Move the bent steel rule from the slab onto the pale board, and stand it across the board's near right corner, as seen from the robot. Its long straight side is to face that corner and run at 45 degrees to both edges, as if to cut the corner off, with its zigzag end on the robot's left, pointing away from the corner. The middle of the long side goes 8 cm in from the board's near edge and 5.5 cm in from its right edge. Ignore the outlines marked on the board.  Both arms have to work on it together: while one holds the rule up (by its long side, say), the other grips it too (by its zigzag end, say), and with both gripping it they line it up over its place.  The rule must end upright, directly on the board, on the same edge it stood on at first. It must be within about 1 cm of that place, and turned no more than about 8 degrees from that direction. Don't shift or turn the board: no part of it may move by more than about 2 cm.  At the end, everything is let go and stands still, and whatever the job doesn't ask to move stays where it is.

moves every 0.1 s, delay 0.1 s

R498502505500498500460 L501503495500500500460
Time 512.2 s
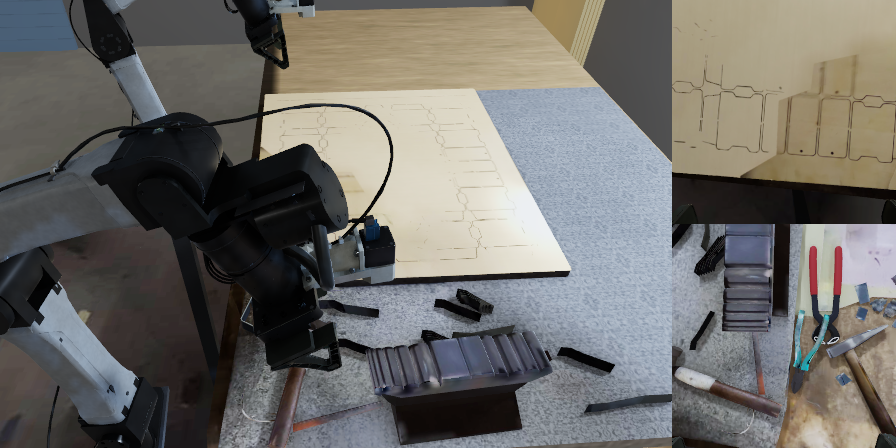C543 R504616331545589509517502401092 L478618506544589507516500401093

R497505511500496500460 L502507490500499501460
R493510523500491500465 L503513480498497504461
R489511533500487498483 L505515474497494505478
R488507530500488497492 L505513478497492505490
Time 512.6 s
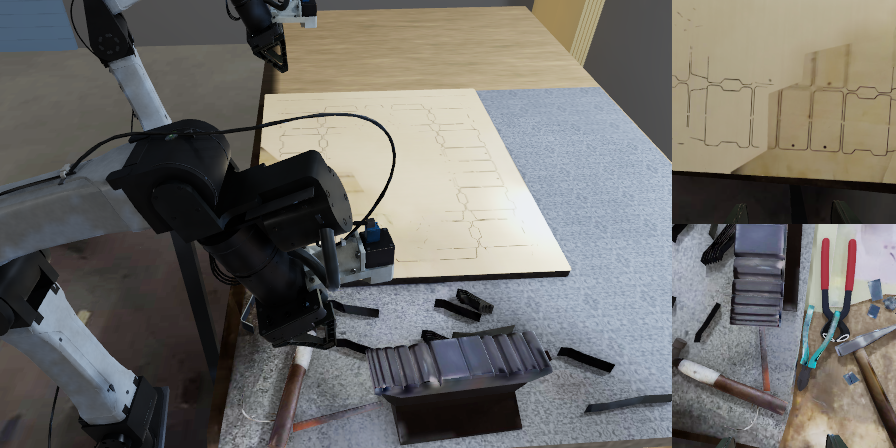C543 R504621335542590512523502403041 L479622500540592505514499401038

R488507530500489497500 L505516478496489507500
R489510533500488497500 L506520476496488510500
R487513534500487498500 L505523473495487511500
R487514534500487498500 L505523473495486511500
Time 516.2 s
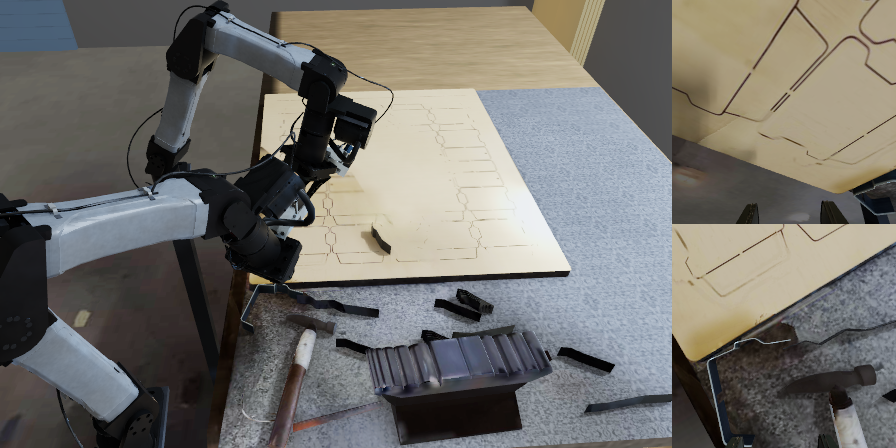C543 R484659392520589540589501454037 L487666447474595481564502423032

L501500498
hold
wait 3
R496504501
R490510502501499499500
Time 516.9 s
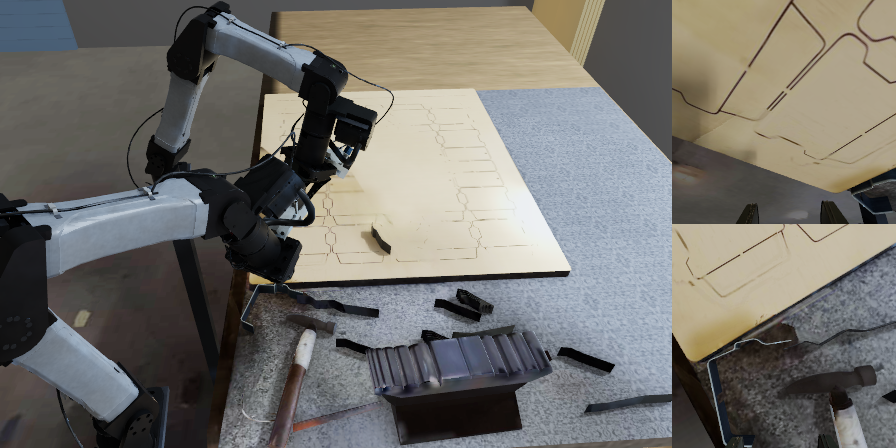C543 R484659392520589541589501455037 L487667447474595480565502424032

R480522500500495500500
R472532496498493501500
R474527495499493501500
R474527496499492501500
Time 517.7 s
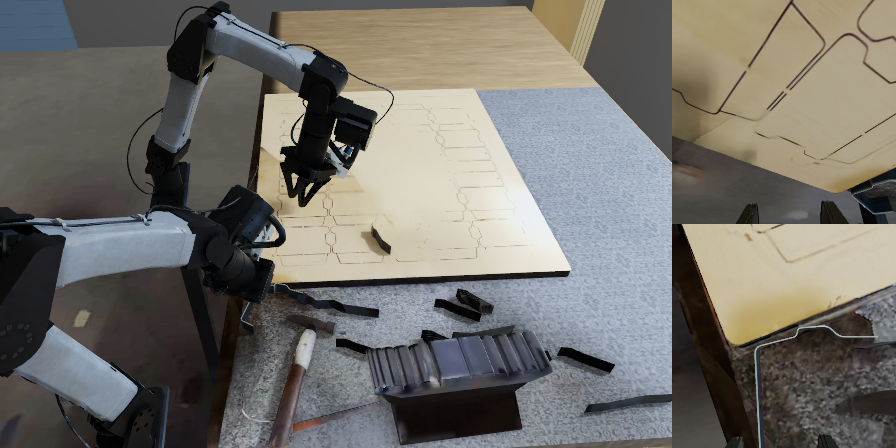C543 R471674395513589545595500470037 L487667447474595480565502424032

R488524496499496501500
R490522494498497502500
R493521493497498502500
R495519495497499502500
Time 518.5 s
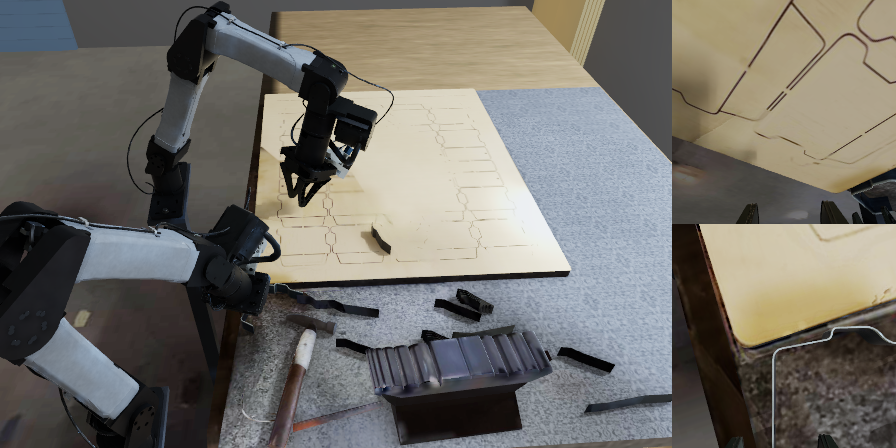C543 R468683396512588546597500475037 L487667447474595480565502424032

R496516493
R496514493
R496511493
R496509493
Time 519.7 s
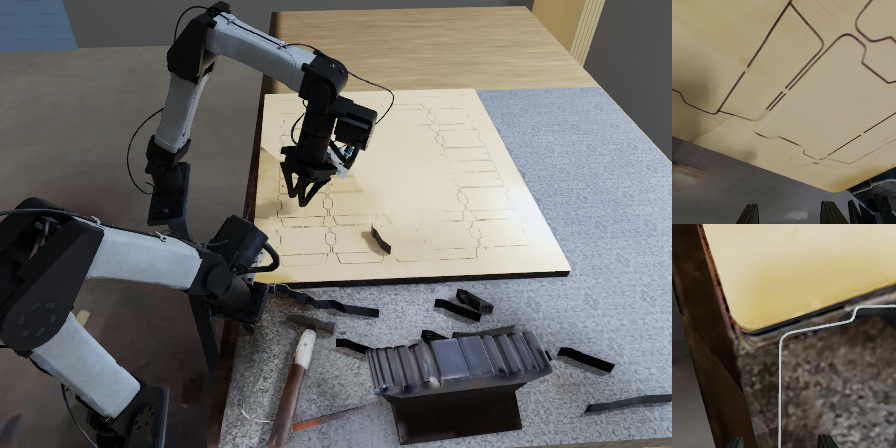C543 R467688395510589544597501476037 L487667447474595480565502424032

hold
R501499500501500500464
R501499500501500500464
R501499500500500500488
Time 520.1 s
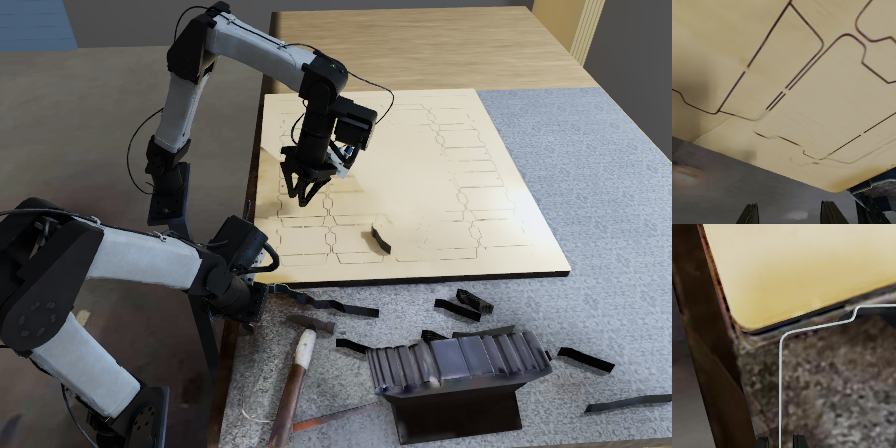C543 R467688395510589544597501476007 L487667447474595480565502424032

hold
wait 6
R500494501
R500489501
R502476503
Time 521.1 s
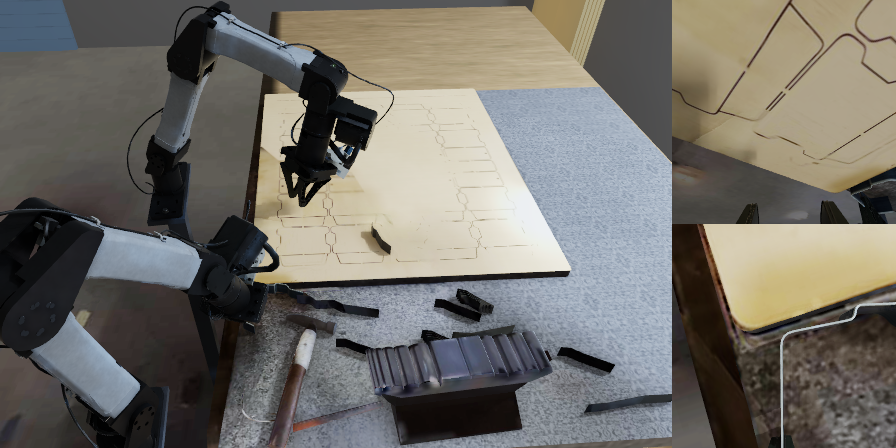C543 R467688394510590543597501476001 L487667447474595480565502424032

R504464507
R509464514505500497499
R513468520507500496499
R510480515505500497499
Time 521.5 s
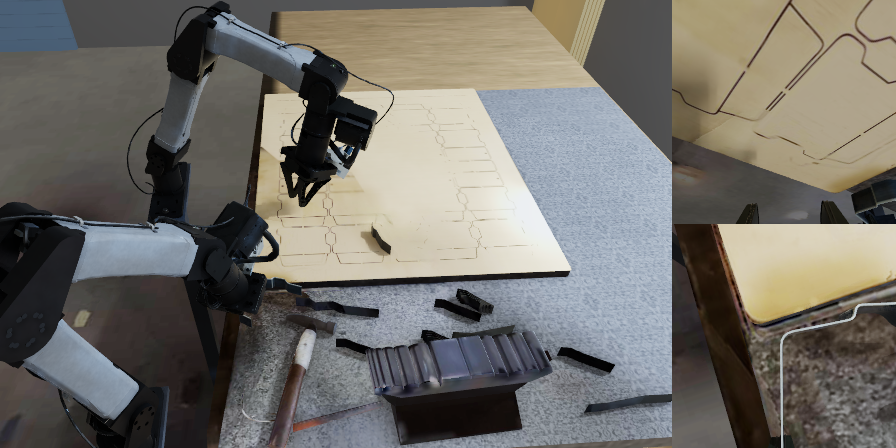C543 R467681395509590542597502476001 L487667447474595480565502424032

R506487510503500498499
R504491507
R504492506
R504492506
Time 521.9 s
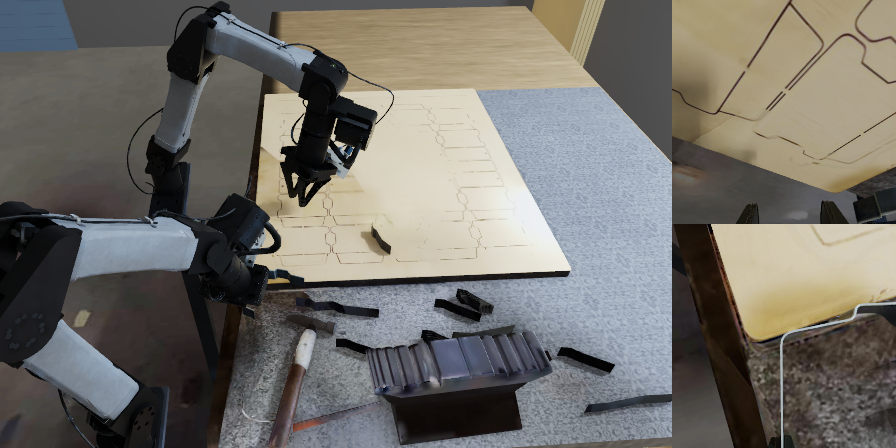C543 R468679396510590543597501476002 L487667447474595480565502424032

R504492507
R504494505
R503496503
R501499501
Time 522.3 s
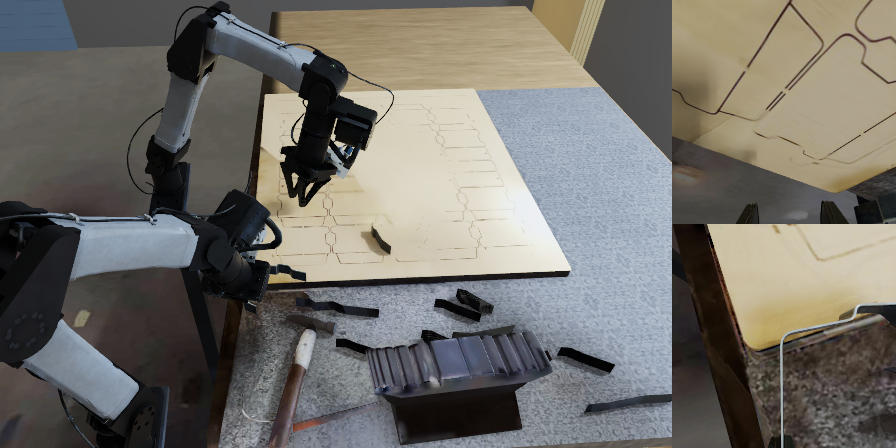C543 R469678397510589544597501476002 L487667447474595480565502424032

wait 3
R501500502500498500499 L499500500
R502500504500495500499 L499499499
R505500509500489500499 L499499498
R507500511500483500499 L499498497
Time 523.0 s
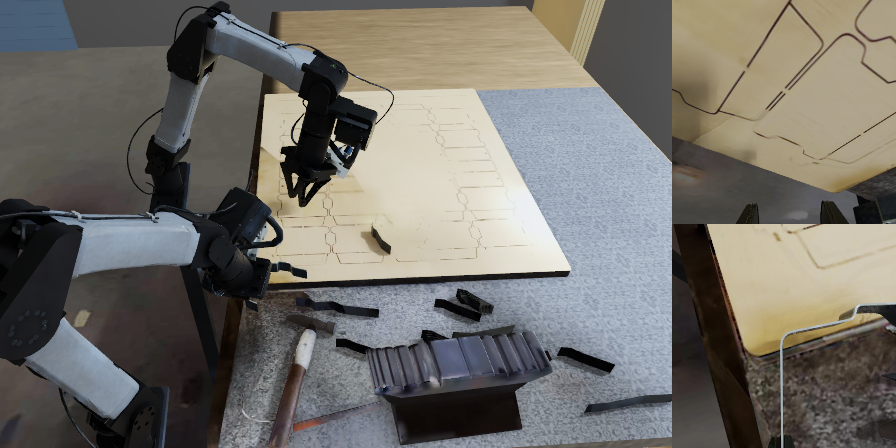C543 R469677399510589545597501478002 L487667447474595480564502424032

R509500513500478500499 L499498497
R508500515501474500499 L499497497
R508499517501471500499 L498497497
R507499518502470500499 L498497497500498500500
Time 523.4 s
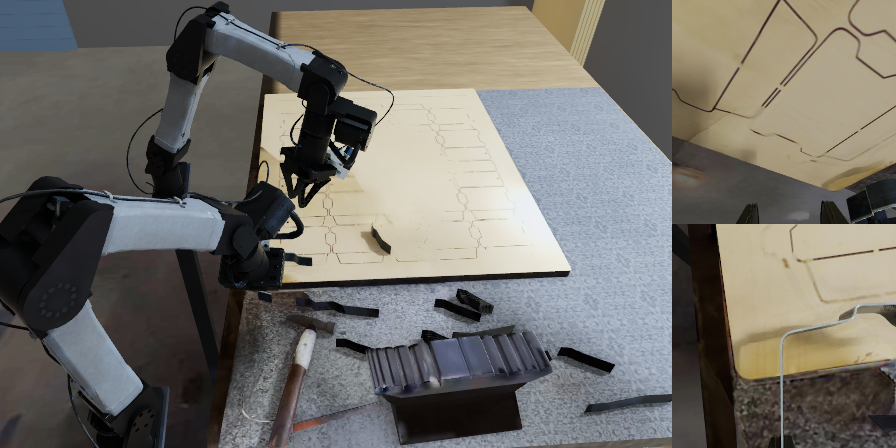C543 R473677403501590544600501496002 L487666446475595481564501423032

R508499518502469500499 L497497496
R508499518503469500499 L497496496
R508499518503470499499 L497496496
R508499518504470499499 L498495497500497500500
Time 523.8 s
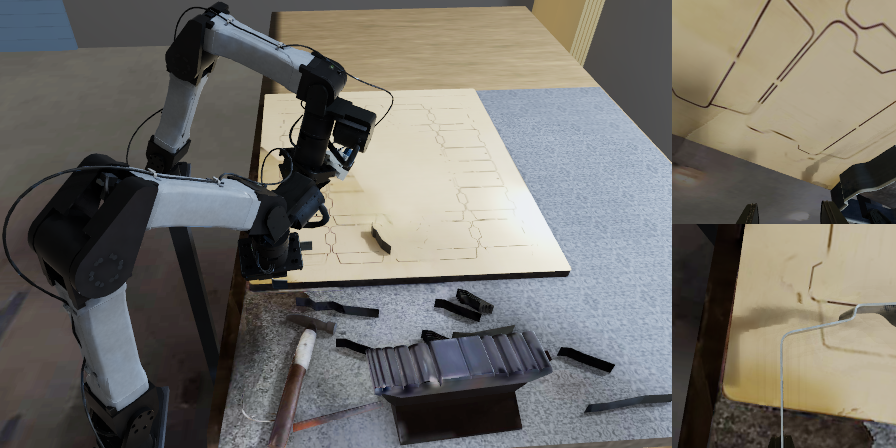C543 R477677409487590542597503524002 L486666445475595481564502423032

R508500516504471500499 L498494497
R507501514504474500499 L498494497
R506501511504478500499 L498494497
R504501509503481500499 L498494498
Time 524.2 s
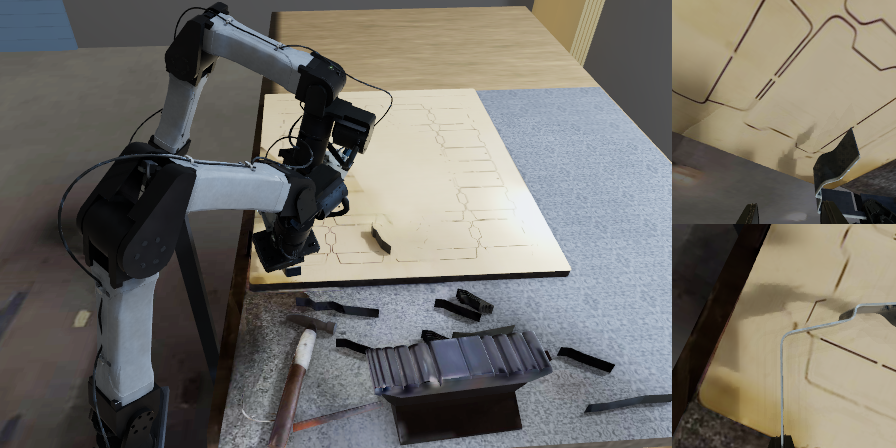C543 R480676415476590537586502551002 L486666444475595481565502424032

R503501507503484501499 L499495499
R503502506502486501499 L498495499
R503503506502487501499 L498495499
R503503505502488501499 L499495499
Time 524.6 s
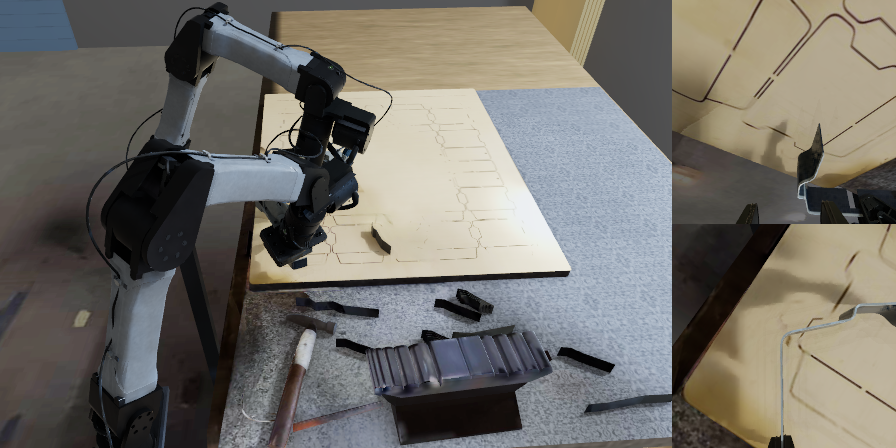C543 R482676418472589535579501561002 L486666443475595481565502424032

R502503504501490502499 L499495499
R500503502501493502499 L500495499
R500503500501496502499 L499496499
R498503498501497502499 L499496499
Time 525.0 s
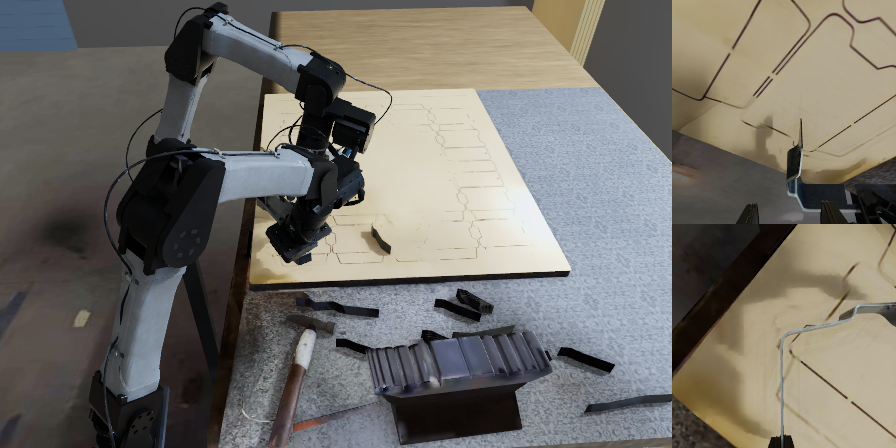C543 R483676420470589533573500568002 L486666443475595481566502425032

R498504498501498503499 L499496500
R498504498500499503499 L499497500
R498504498500499503499 L500497500
R498504498
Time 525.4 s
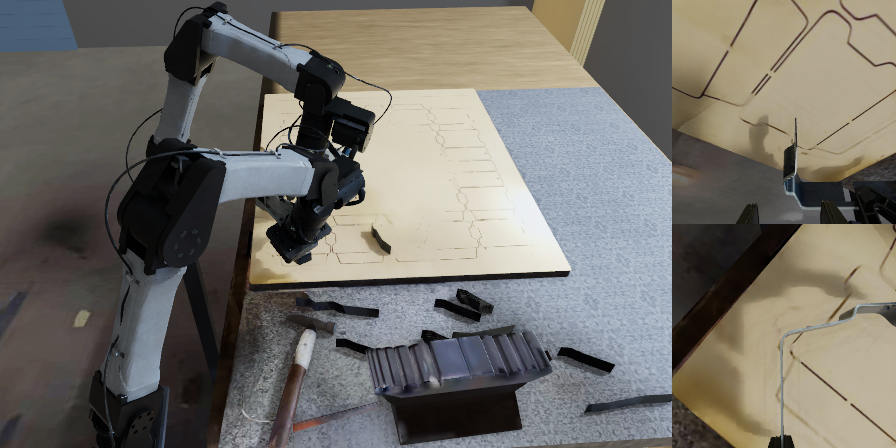C543 R483676420469589533572500569002 L486665443476595480566501425032

R499502499
hold
hold
hold
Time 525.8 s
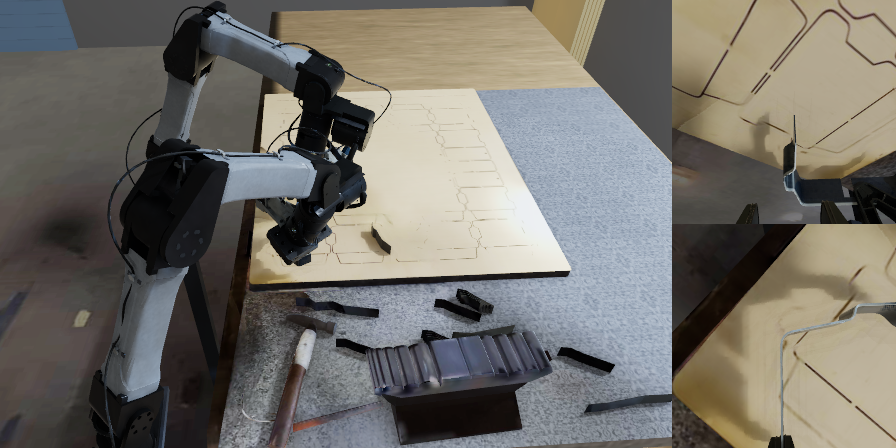C543 R483676419467588533572501570002 L486665443476595480566501425032

hold
L500505499
L500510498
L499517497
L497522498
L493524499502500503500
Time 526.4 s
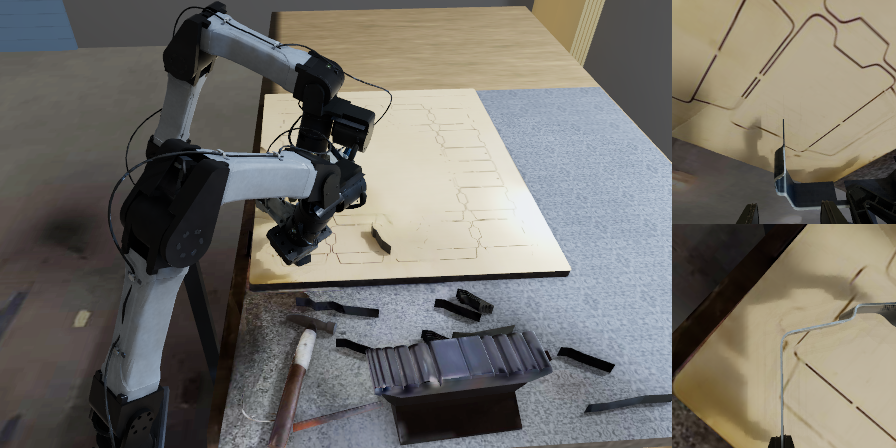C543 R483676419467588533572501570002 L487667442478595479566499425032

L493520501502500503500
L494519502502499503500
L494519503502499504500
L494520503502499504500
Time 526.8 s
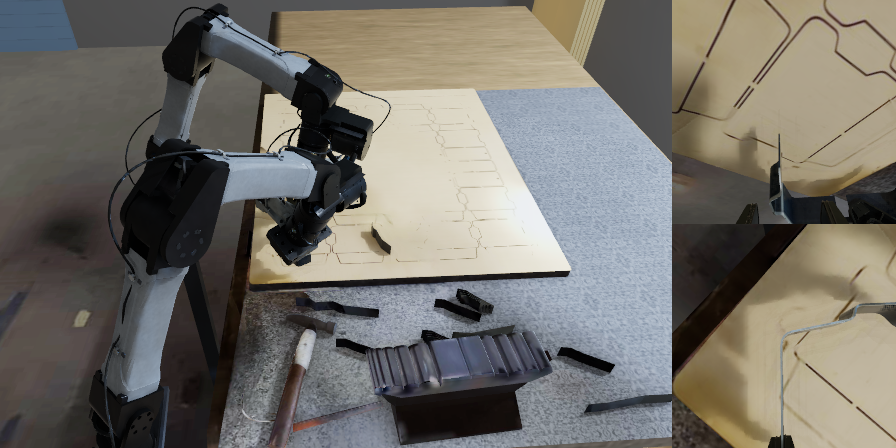C543 R483676419467588533572501570002 L487669441478595479566499425032

L494521503502500503500
L494520503502500504500
L493519504502500504500
L494519503502500504500
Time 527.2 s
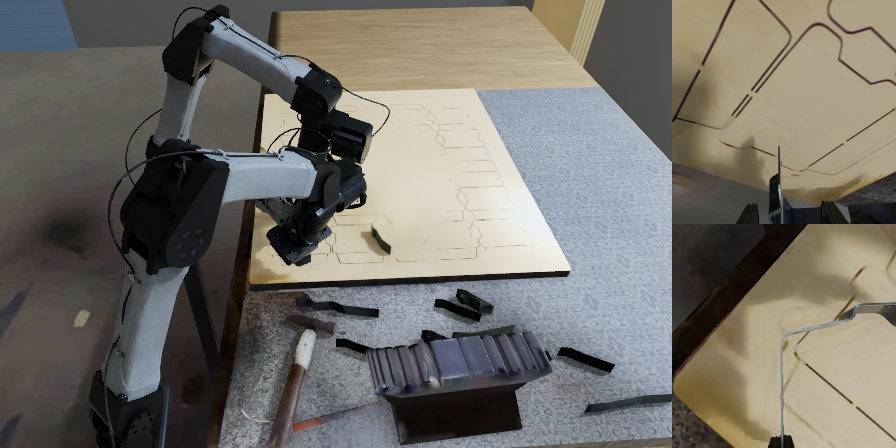C543 R483676419467588533572501570002 L487671441479596479566498425032

L493519503502500504500
L493517504502500504500
L493516504502500504500
L494515503502500504500
